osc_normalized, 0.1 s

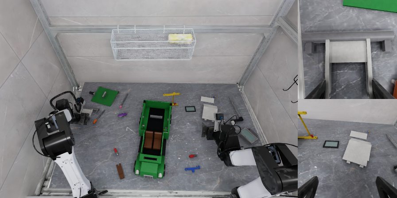R 373 -270 89, 92 3 -40, 5 -100 4, 94. L 463 465 14, 53 -8 -85, -16 -99 -1, 70. Camera -111 65 899, 63 0 -78, 0 -100 0

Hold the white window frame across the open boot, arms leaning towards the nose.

[-0.001, 0.012, 0.016, 0.017, 0.005, 0.011, -1.00, 0.000, 0.001, 0.017, 0.000, 0.000, 0.000, 0.37]
